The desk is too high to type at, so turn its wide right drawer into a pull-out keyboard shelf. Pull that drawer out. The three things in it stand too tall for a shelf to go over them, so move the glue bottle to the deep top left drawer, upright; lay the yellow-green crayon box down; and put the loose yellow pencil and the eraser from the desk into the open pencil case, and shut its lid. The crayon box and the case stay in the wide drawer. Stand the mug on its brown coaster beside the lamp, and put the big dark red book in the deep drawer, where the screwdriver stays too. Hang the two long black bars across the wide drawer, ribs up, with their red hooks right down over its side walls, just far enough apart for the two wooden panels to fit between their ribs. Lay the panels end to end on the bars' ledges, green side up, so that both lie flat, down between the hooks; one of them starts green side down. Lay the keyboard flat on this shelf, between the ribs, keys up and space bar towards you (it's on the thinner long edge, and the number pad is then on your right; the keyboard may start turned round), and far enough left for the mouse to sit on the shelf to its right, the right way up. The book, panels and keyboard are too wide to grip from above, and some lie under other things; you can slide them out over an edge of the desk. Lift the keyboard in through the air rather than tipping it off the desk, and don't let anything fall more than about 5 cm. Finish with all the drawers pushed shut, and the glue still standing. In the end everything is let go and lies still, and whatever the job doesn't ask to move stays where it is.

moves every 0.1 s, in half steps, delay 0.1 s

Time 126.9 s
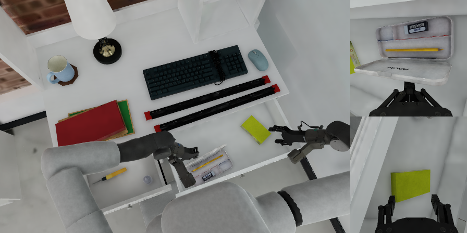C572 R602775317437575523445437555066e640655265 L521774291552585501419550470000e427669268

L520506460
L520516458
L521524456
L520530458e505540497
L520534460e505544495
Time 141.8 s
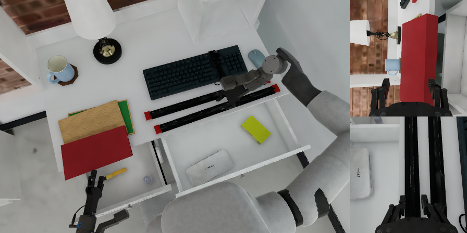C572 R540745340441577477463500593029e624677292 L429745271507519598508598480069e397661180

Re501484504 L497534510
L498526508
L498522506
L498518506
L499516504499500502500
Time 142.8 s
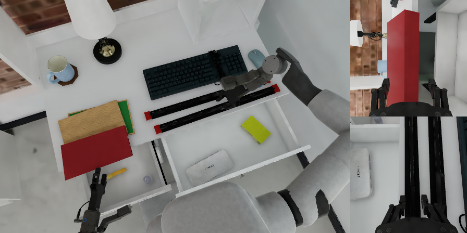C572 R540745340441577477463499593029e624675293 L427755275506519598507598480069e395670186

hold
hold
hold
hold
hold
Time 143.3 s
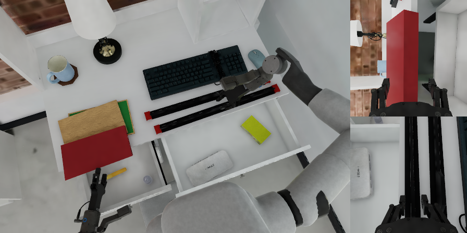C572 R540745340441577477463500593029e624674293 L428755275506520598507598480069e395670186

hold
hold
L494502515
L489504530
L486502544
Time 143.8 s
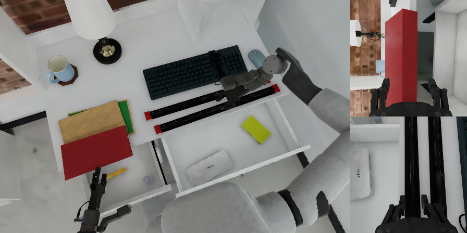C572 R540745340441577477463500593029e624674293 L427756276506520598507598479069e395671187

L483500545
L483498547
L483500547501500502500
L490498528
L497498512
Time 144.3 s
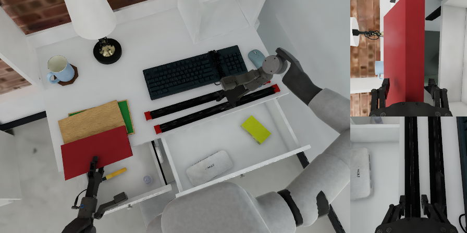C572 R540745340441577477463499593029e624674293 L423756287506520598506598480069e395673189

L499492502500500500487
L499484502500500500487
L501478502502500501479
L501478502502502501486
L501484504502502501465
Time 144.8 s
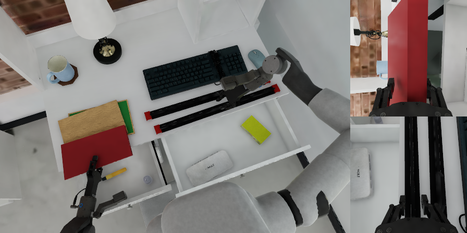C572 R540745340441577477463499593029e624674293 L423754287507520598506598479046e395672188

L500490506502500501471
L501496504500500500477
L501500502500500500478
L502500501500500500478
hold
L504484493504500501490
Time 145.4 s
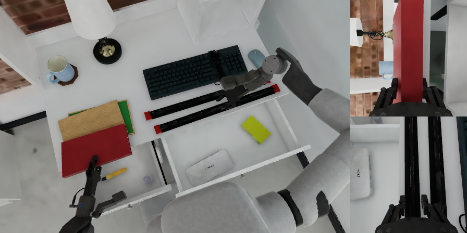C572 R540745340441577477463499593029e624674293 L423752287507519598506598481040e395671188

L507466483510500503490
L509458476513500504480
L510460472513500506484
L509470484510500503485
L505486495504500499485
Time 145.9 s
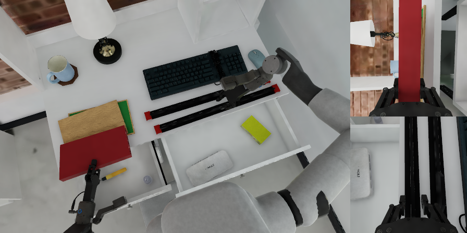C572 R540745340441577477463499593029e624674293 L424744283506511599503599489032e395668185

L502494501502500501485
L500492500
L500494500
L502494501
hold
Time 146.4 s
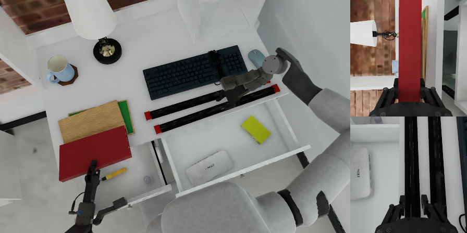C572 R540745340441577477463499593029e624674293 L424744283506510599503599489033e395667185

hold
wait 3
L516500482497502497490
L533502464493502496490
L543504450489500495490
L548504447487502494490
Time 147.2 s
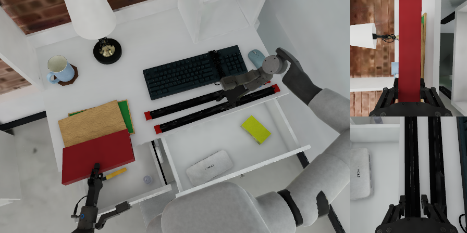C572 R540745340441577477463499593029e624674293 L430743277507514599504599486033e396665183

L539504457489502495490
L537512456487500494490
L545518450481500493490
L538518461485502494490
L518536482479502492490
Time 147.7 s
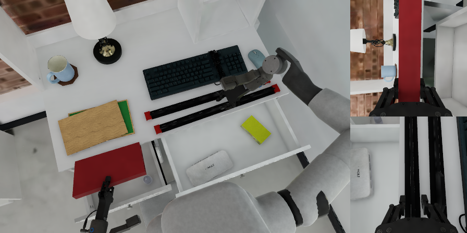C572 R540745340441577477463499593029e624674293 L439745267509524597508597476033e397662181

L508562494468500489490
L499566510468498489490
L495560526472500488490
L494540523483502493490
L487534532488500497490
